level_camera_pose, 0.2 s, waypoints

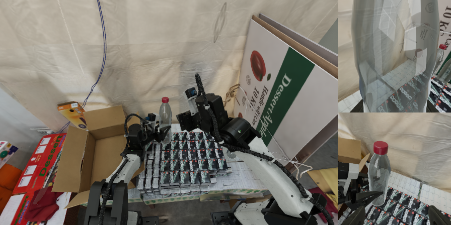R 61 447 392, -38 51 77, 89 -1 45, 79. L -38 608 454, 71 11 70, 70 -18 -69, 56. Camera 916, -2 75 66, 100 2 0
R515612348462551577589499545079 L491652363571511570570482431056

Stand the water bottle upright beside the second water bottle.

R514612349463552577590499544079 L495646363576494565565496424016
